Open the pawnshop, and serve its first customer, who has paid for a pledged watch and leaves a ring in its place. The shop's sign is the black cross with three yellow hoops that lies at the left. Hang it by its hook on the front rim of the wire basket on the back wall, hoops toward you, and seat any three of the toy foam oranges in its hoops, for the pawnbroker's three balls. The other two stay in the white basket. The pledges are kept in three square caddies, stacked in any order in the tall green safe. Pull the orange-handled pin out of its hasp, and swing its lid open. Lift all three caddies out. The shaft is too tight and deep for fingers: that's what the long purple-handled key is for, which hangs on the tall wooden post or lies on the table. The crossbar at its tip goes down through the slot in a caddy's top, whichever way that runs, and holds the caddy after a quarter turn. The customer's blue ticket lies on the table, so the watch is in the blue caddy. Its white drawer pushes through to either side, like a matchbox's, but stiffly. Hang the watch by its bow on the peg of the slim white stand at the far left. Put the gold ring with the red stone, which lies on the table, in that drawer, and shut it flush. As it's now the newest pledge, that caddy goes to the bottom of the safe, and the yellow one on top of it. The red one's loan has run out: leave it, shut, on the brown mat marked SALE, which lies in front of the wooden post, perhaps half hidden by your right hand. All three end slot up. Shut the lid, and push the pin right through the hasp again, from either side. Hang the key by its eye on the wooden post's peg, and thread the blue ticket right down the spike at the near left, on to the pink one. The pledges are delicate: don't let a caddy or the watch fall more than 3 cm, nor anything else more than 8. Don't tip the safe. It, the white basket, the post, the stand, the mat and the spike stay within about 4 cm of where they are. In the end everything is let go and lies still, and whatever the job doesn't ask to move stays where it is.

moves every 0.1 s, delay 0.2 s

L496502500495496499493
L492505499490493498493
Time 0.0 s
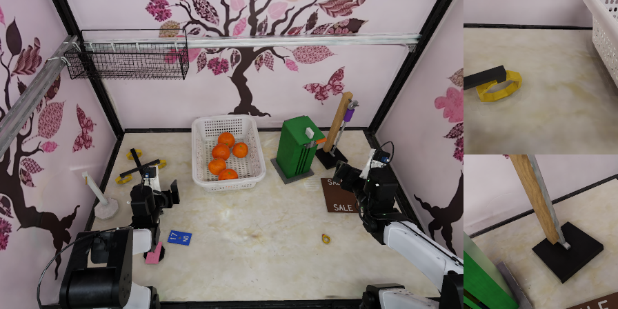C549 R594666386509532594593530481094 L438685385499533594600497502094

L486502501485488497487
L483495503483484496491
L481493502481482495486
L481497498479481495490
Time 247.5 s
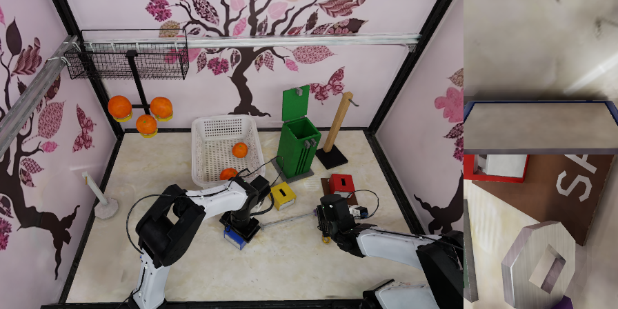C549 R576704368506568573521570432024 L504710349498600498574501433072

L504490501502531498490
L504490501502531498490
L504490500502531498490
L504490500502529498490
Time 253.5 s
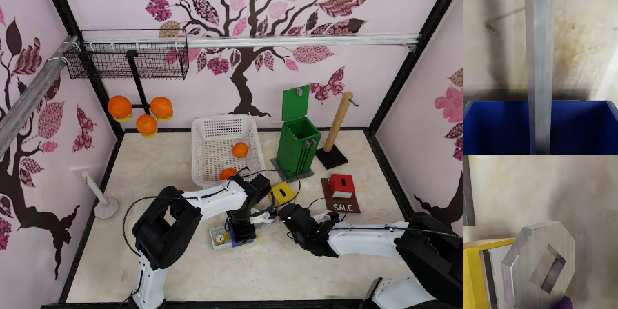C549 R552703362505569572522570432024 L505707349500600500526500404072

R540503508 L498501498
R541504510500497498490 L495502496
R540505511499496498490 L495502496
R537505515499494498490 L495502496
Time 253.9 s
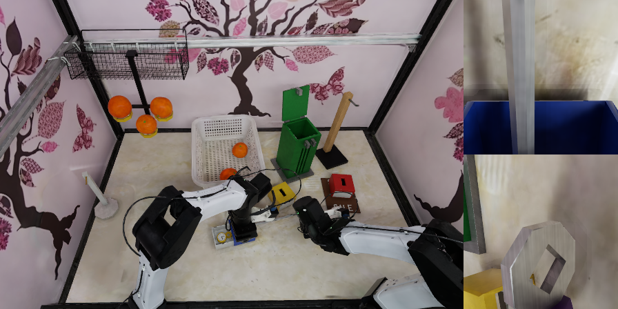C549 R564702367505568573519571432024 L506706350502600502526501404072

R536507516498493496490 L496502496
R532511514497492495490 L497502497
R529514511496493495490 L497502498
R524516507495494496490 L498502499
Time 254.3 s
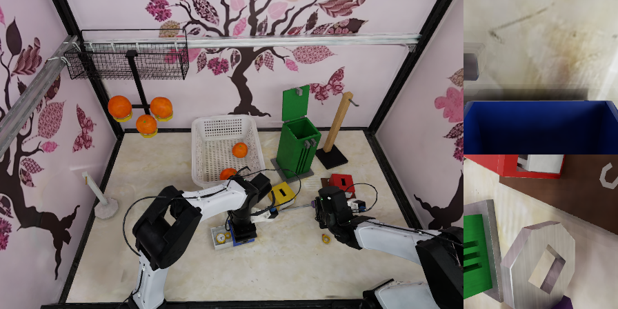C549 R577699375505566575517574435024 L506707349501600501526500404072

R520516505495495496490 L498501499
R516513504496496497490
R513511504497496497490
R508509503497497497490
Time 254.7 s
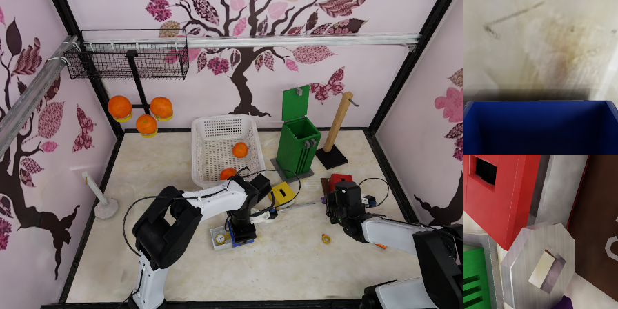C549 R585701378505567574518572434024 L505707349500600500526500404072

R504508501497497497490 L501499501501495500490
R501508500497497497490 L500500501501489500490
R501509498497498498490 L501500501500482500490
R502509497496498498490 L501500501500477500490
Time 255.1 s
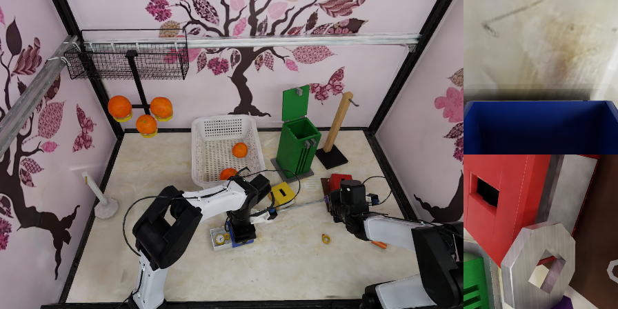C549 R587701379504567575520573434024 L505707349500600500529500404072

R502509497496498498490 L501499501500473500490
R502508497497499498490 L501500502500472500490
R501507497497499498490 L501499502500471500490
R501504498 L501500502500470501490
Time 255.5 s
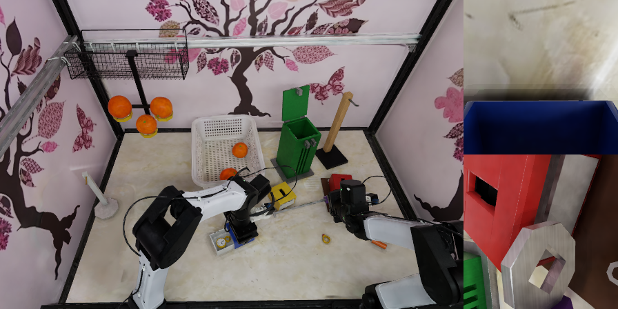C549 R587702379504568574521571433024 L505707349500600500549500413072

R501503498 L501499503500470500490
R501502498 L502498503500470500490
R501502499 L503497504500470500490
L503497504500470500490
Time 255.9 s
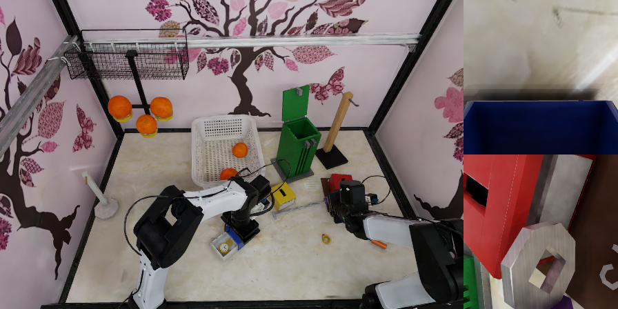C549 R587703379504568573523570433024 L505708348499600499570500429072

L503497505500470499490
L504496505501470499490
L505495505501470499490
L505495505501470499490
